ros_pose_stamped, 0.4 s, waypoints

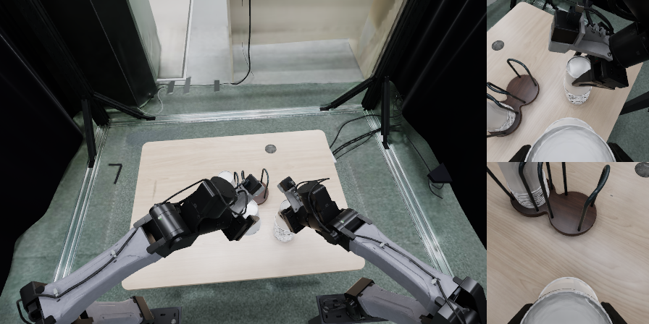R 265 -136 163, 55 36 -75, 54 -84 -1, 52. L 205 -9 306, 39 -61 -69, -84 -55 1, 59. Camera -86 9 954, 56 -2 -83, -7 -100 -2
right_pose: {position: {x: 0.2650, y: -0.1360, z: 0.1631}, orientation: {x: -0.899, y: -0.261, z: -0.338, w: 0.102}}
right_gripper: {position: 0.0516}
left_pose: {position: {x: 0.2047, y: -0.0093, z: 0.3059}, orientation: {x: 0.808, y: -0.436, z: 0.347, w: 0.191}}
left_gripper: {position: 0.0595}

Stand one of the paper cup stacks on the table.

right_pose: {position: {x: 0.2749, y: -0.1284, z: 0.1636}, orientation: {x: -0.887, y: -0.268, z: -0.359, w: 0.108}}
right_gripper: {position: 0.0476}
left_gripper: {position: 0.0572}
